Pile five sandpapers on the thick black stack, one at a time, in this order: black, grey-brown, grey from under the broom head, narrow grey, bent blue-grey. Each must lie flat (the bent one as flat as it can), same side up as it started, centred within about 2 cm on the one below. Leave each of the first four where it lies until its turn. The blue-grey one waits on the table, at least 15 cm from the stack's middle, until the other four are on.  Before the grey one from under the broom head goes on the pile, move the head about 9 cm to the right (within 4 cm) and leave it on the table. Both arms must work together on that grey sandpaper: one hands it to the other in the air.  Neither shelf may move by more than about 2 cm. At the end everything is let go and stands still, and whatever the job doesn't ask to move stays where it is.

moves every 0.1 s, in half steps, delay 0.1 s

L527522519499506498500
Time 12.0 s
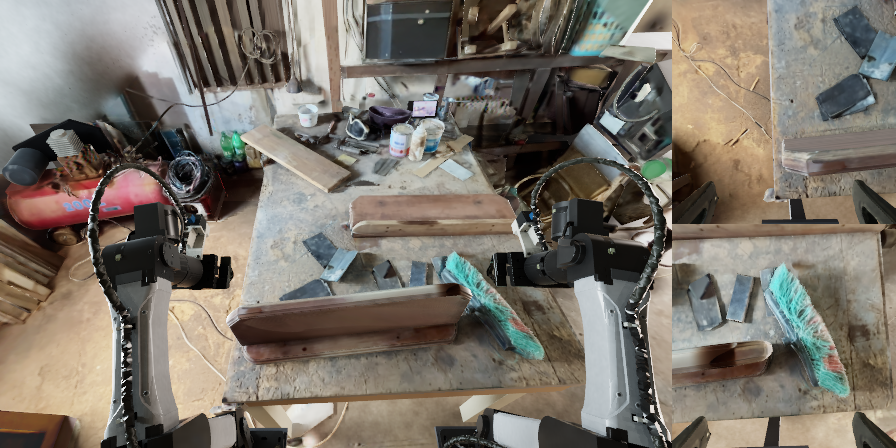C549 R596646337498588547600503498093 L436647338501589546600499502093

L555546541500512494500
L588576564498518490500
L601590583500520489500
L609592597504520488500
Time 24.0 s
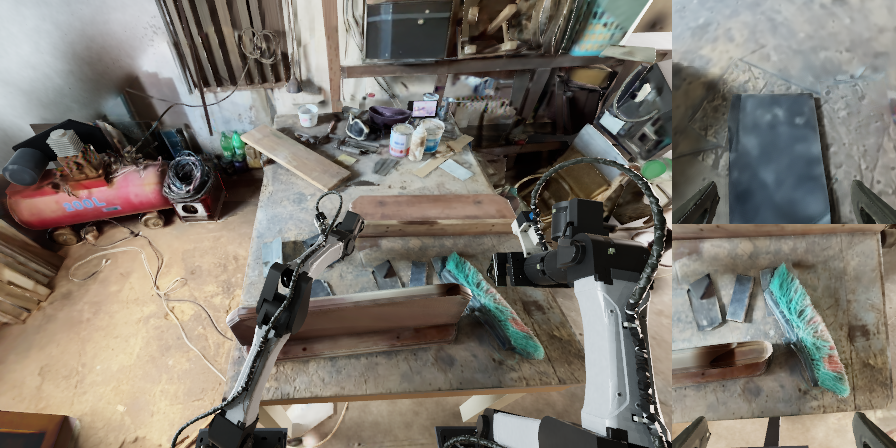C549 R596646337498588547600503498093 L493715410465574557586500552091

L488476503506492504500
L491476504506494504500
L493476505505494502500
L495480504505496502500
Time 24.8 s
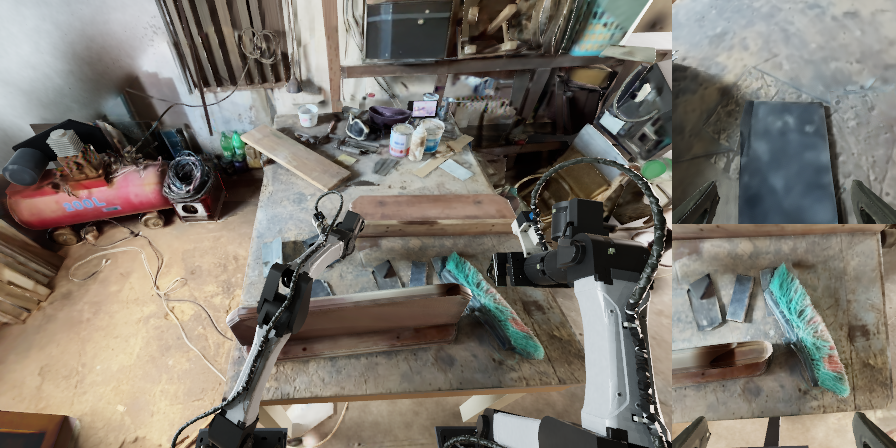C549 R596646337498588547600503498093 L491713410461572558583501555091

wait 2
L497506503
L494514507498500501500
L491522510
L490528513496500500500
L490530513
L492534512
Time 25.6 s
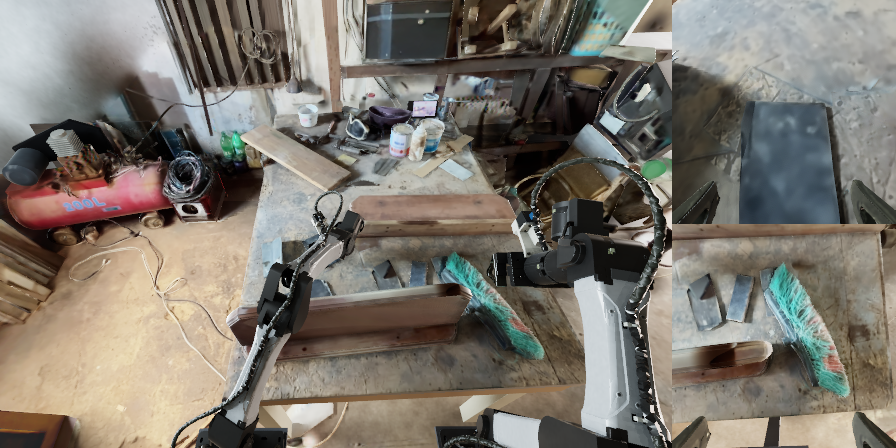C549 R596646337498588547600503498093 L490714411460572557583501556091

L496536506
L501534504
L501536504
L501538504
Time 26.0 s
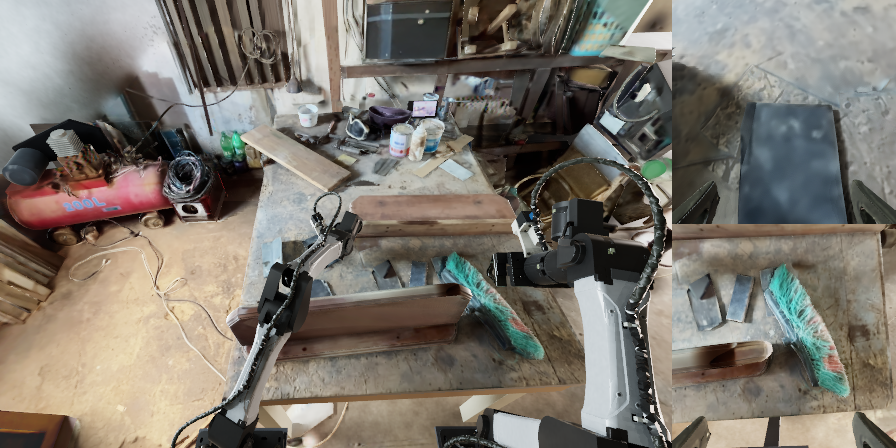C549 R596646337498588547600503498093 L489716411460572557583502556091

L501542504
L500542500
L499540498494504502500
L499536498496504501500
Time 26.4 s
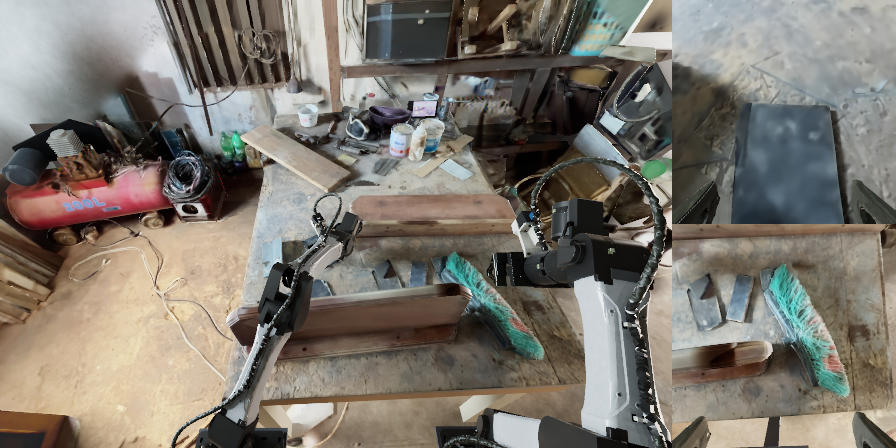C549 R596646337498588547600503498093 L490717412460571557583501556091

L499532498
L500528500
L501520502
L501520502
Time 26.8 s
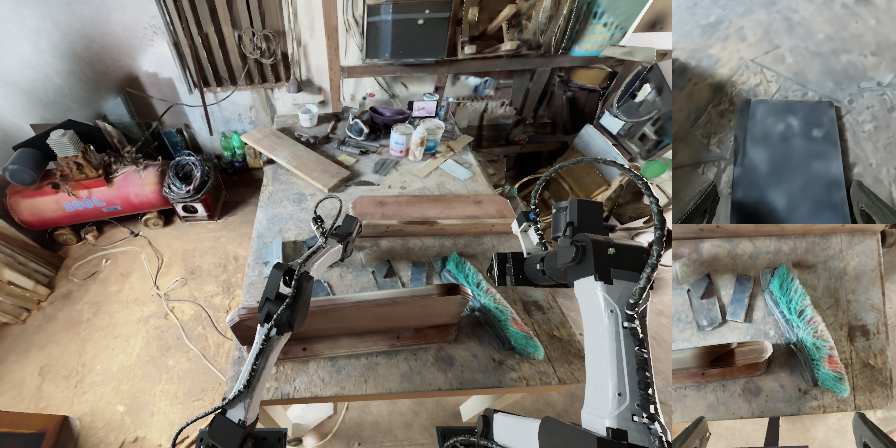C549 R596646337498588547600503498093 L489719412460571558583501556091

L499520498
L499516496
L499510498
hold
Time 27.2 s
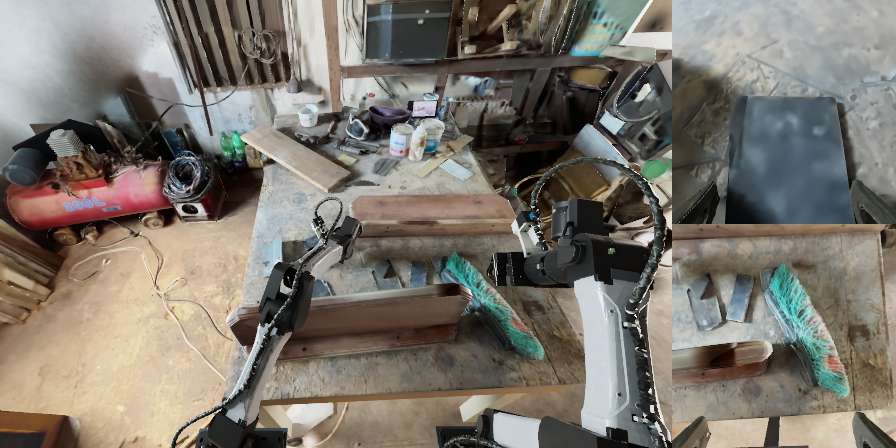C549 R596646337498588547600503498093 L489721412460571557583502555091

hold
L500510500
L500514500
L500514500
L499514498
L499514496
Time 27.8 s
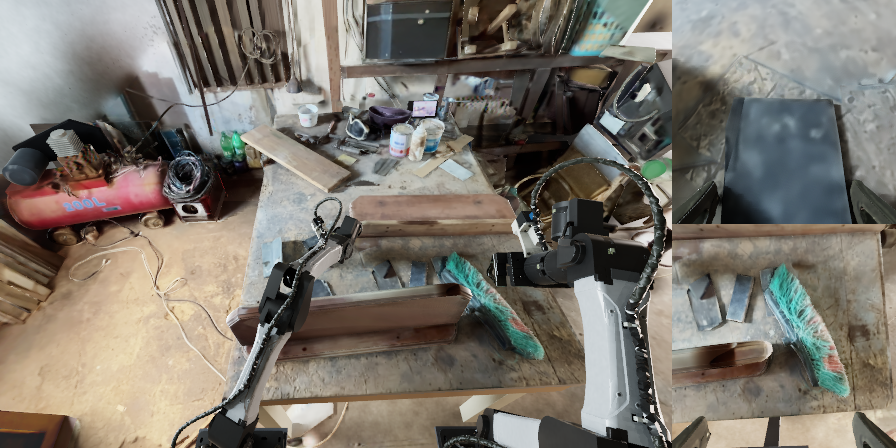C549 R596646337498588547600503498093 L490721413461571558583501555091

L500514496
L498514494
L498514494
L498514494
L498512494
L498512494
L498512494
L498512494
L498512494
L500508494
L500502494
L500502494496500500475
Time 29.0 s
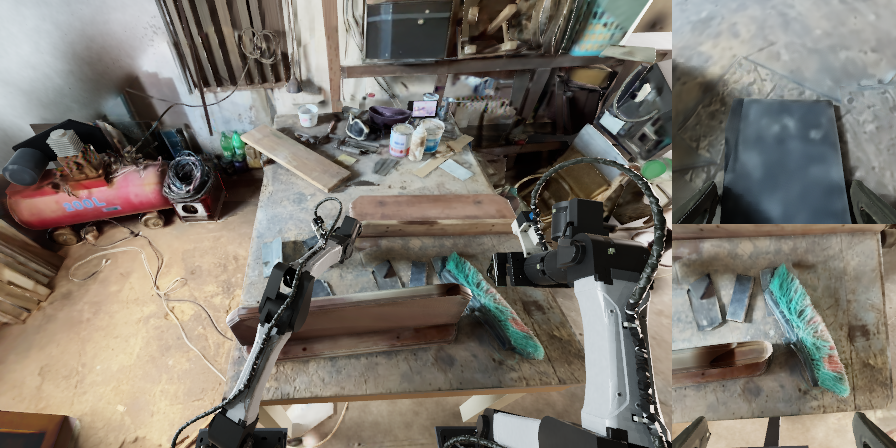C549 R596646337498588547600503498093 L490721413461571558584501555091

L500502494496500500475
L500502494496500500485
L500502494496500500485
L500502496496500500485
L503472501501500497490
L505440507506500493490
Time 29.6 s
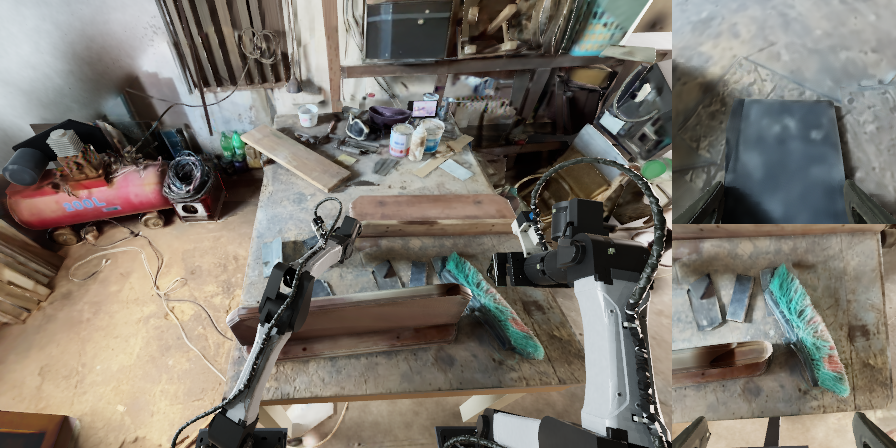C549 R596646337498588547600503498093 L490721413461571558583501555081

L507410508512500491490
L509380512519500488490
L507382508520506490490
L507384502520514490490
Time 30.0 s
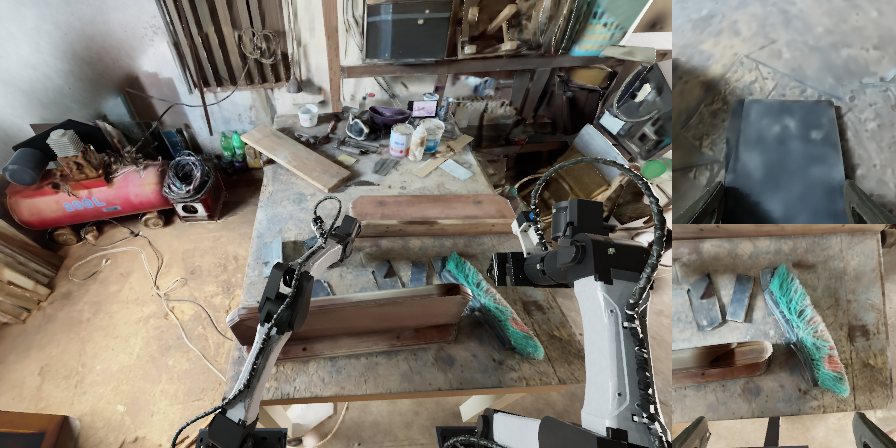C549 R596646337498588547600503498093 L489720412462573557584502555081

L504390494522528491490
L505392496524540490490
L509388494528556489490
L514386497530568488490
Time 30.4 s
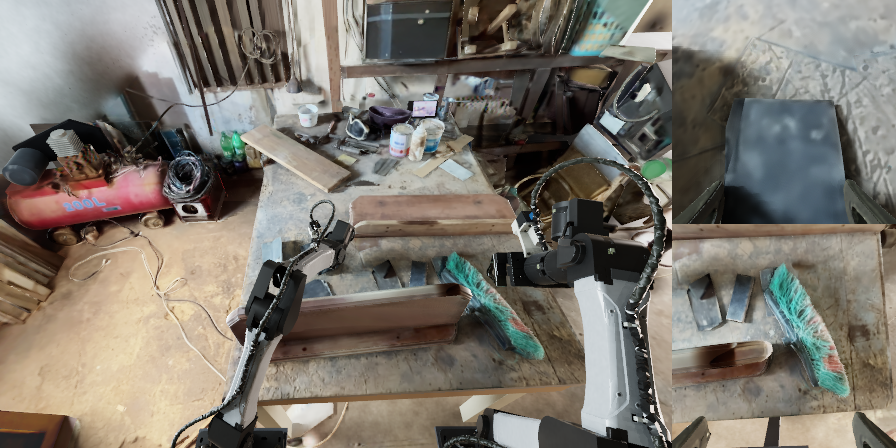C549 R596646337498588547600503498093 L487720404469576557590504543081

L516384487532584488490
L523382482534596487490
L526382479534606489490
L530382478536610488490
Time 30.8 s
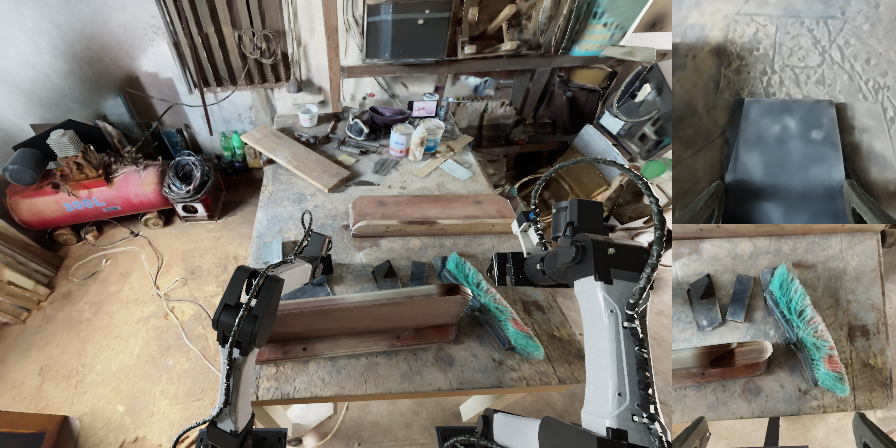C549 R596646337498588547600503498093 L483719392496580560600500508081

L533384474536614488490
L534388465536616488490
L532394455535618491490
L529400443533620491490
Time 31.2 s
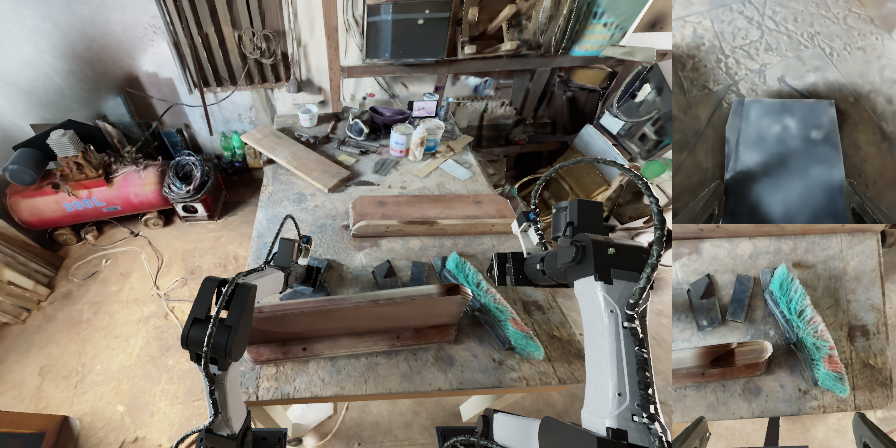C549 R596646337498588547600503498093 L481715384530578555591493460081

L525410432529620493490
L521418423526618494490
L519420428526612494490
L518430431524608495490
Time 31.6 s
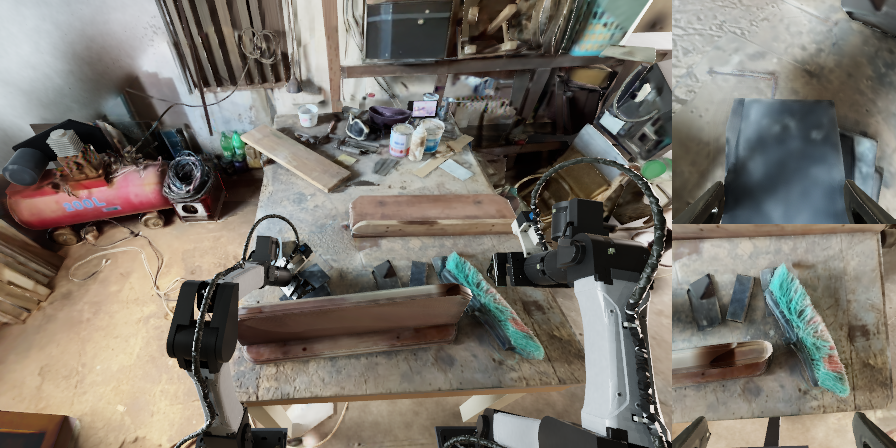C549 R596646337498588547600503498093 L480711373557576533558491419081

L517462433519592493490
L513490435513576490490
L511488453512552491490
L511472479514532492490
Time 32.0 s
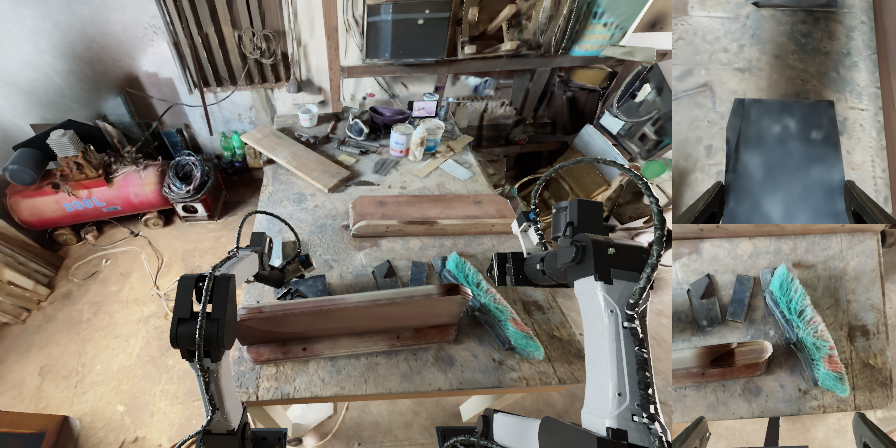C549 R596646337498588547600503498093 L480711364567574508521492402081

L512454502519518493490
L512450515520510492490
L511452517518506491490
L511452517516504492490
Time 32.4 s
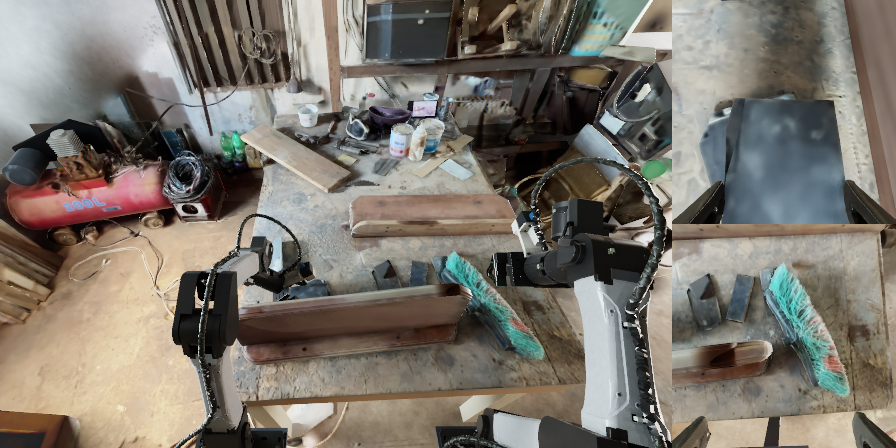C549 R596646337498588547600503498093 L480712361568573502511492401081

L508456516515502494490
L506464510511502496490
L505472507510500498490
L502482506
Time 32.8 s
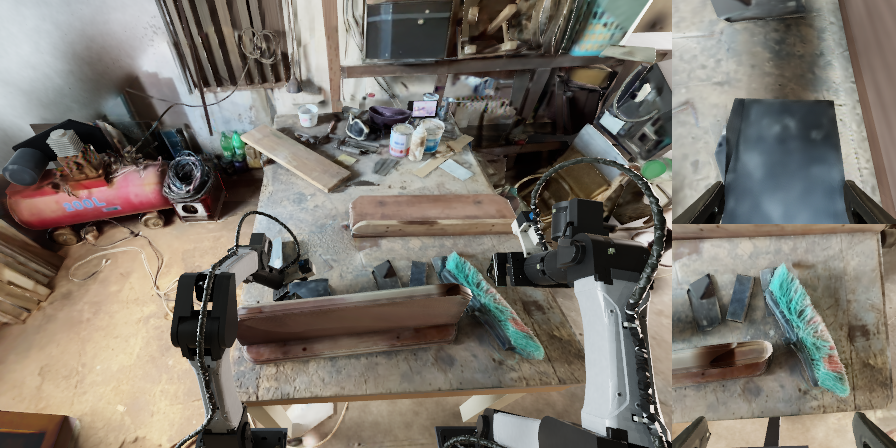C549 R596646337498588547600503498093 L481708362570571505510497401081

L501494502
hold
L500506500
L500506500
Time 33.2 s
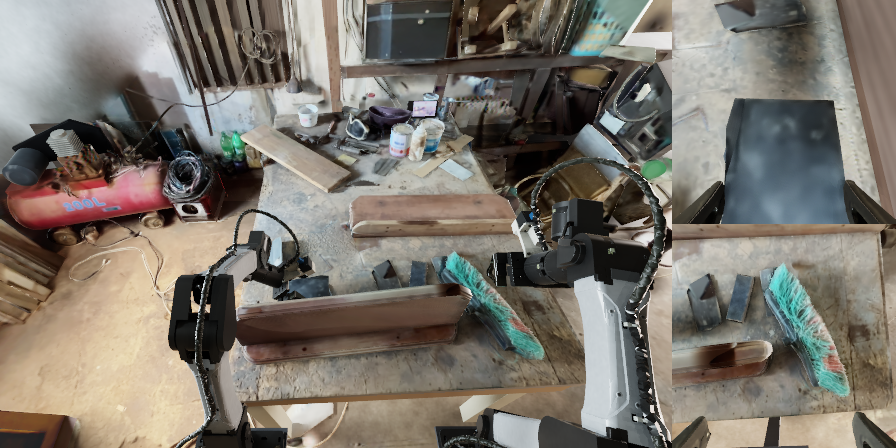C549 R596646337498588547600503498093 L481706363570571507510499400081

L500506500
L499506498
L499506496
L499506496
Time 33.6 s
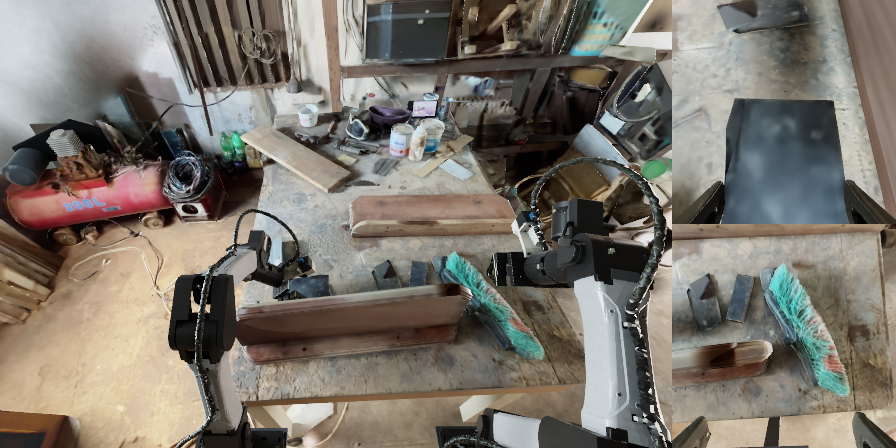C549 R596646337498588547600503498093 L481706364571571507510500400081

L499506496
L499504496
L499504496
L499504498
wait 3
R491518536500496500500 L497514499
R480536570500494500500 L497524499
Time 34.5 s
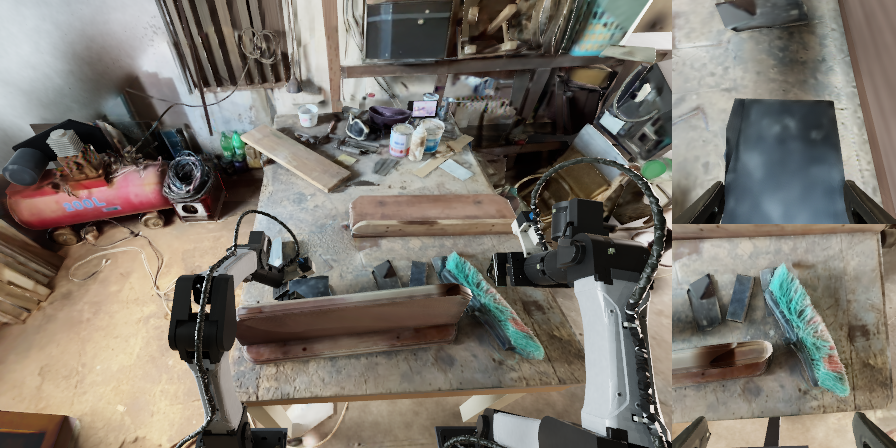C549 R596646337498588547600503498093 L481707363570571507510500401081

R460564612499490498500 L497534499
R446582637501488497500 L498540501
R433590642506490498500 L497546503
R428588640510492498500 L497552503
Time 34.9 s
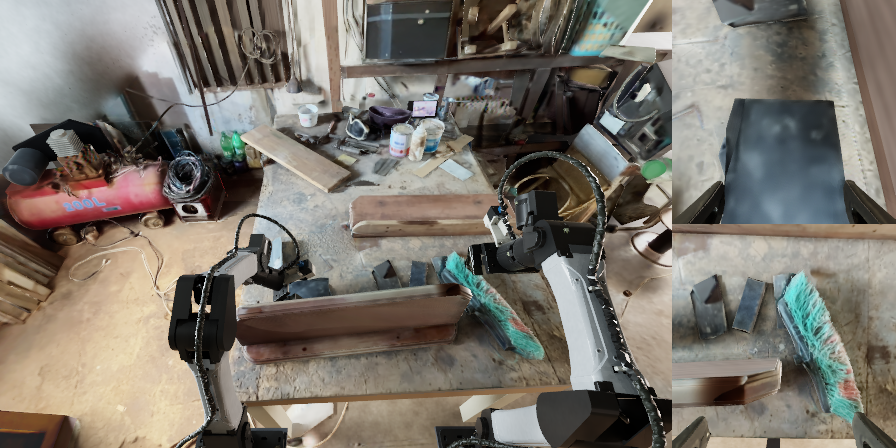C549 R589657352494590543600504506093 L481709362571571507510500401081

R418590629512494497500 L497550503
R408592622512494497500 L497546503
R397600605513494499500 L497534503
R393604594513494499500 L497528503
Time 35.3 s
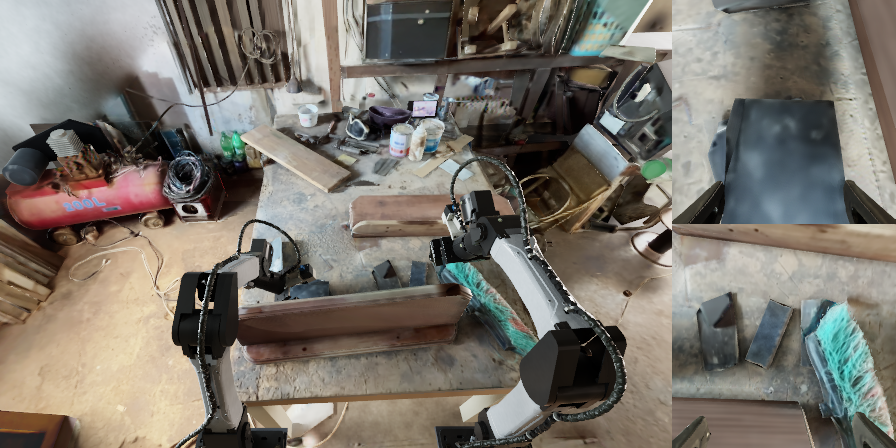C549 R574674369491590542599503515093 L481714362570571507510500401081

R389608578513494499500 L498524501
R386610571513496499500 L498522501
R386610555513496501500 L497522499496502500514
R388610544512496502500 L497520499496502500512
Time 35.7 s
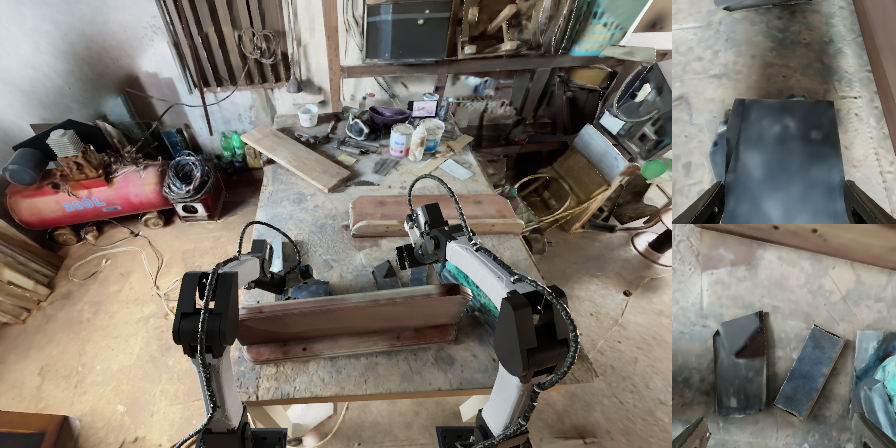C549 R555693379489590542597502523093 L481715363571570508510501401082

R417598541512500502500 L497518499496502500510
R442588544512502502500 L497514499
R473554536512506502500 L498488501
R491528525509506501500 L499460503
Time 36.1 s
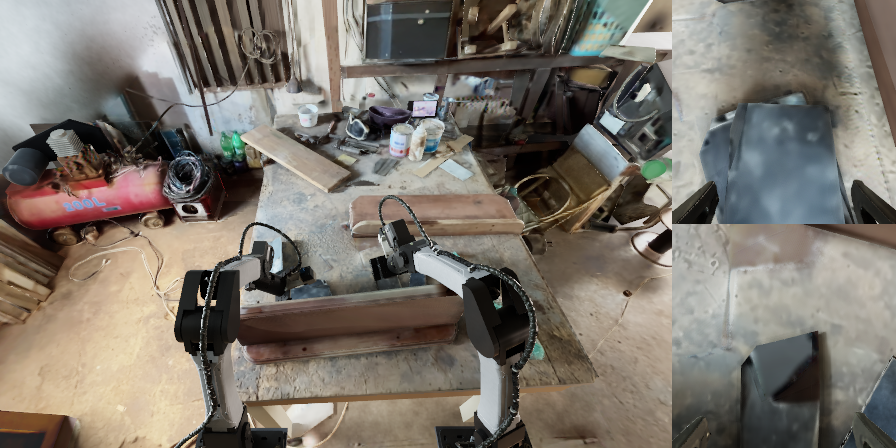C549 R541710383486589543596502527093 L481717362570571506510499400092

R498506516506506500500 L498432505
R501502513504504500500 L499414503
R503506507 L468398506503490501500
R501506508 L437388510504482500500
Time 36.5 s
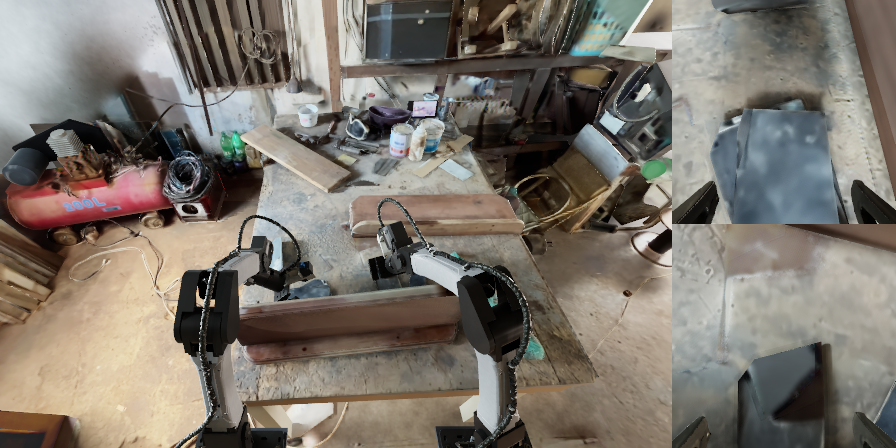C549 R541711384486588546596502526093 L480711363570571505510497401092

R500506504 L400374507503472501500
R501508502 L380366500500466500500
R503506501 L377358482500466500500
L381356465500466500500
